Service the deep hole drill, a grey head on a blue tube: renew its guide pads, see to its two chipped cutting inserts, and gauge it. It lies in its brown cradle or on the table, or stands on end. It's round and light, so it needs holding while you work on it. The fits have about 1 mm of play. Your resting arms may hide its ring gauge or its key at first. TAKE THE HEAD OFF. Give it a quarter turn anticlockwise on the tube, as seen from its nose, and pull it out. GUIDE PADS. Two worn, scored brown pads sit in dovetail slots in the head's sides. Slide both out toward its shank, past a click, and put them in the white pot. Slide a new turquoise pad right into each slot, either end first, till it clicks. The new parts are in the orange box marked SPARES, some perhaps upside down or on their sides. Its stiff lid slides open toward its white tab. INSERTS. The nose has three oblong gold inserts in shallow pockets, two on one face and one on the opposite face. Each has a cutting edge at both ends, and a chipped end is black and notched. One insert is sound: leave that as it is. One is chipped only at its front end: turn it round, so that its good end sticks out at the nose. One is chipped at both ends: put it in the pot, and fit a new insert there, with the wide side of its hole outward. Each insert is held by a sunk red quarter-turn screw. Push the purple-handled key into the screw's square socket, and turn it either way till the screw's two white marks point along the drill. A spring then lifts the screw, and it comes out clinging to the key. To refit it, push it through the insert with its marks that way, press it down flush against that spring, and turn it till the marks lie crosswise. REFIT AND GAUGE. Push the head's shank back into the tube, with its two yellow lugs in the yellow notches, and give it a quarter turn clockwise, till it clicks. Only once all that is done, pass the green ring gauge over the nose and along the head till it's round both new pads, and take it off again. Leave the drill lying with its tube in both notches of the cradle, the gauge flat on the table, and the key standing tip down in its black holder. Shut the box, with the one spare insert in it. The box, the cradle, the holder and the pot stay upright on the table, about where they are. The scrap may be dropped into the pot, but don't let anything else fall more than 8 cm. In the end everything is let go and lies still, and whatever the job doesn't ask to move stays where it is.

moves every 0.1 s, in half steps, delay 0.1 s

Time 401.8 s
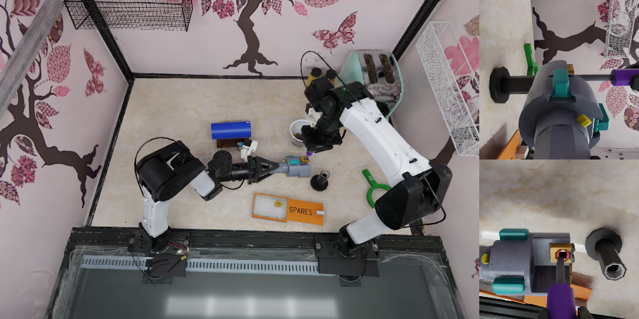C562 R556674349494600502599506509018 L530692345599507513507400497034

R500480506
R498480504
R498488502
R500504496
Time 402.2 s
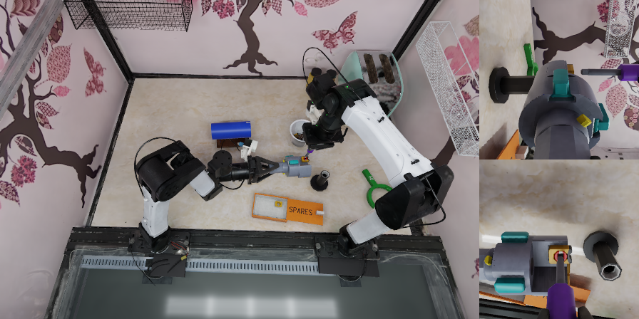C562 R556672351494600504599506508018 L530692345599507513507400497034

R500512496
R500514496
R500512496
R498508498
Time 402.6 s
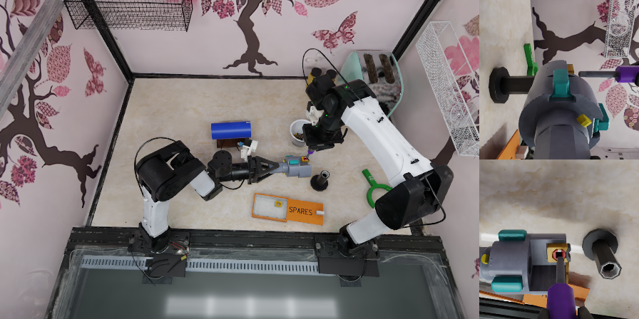C562 R556673350495600503600505508018 L530692345599507513507400497034

R498504498
R498504498
R498504498
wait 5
R498502502
R498504502
R498504504
R498506504
R498506504
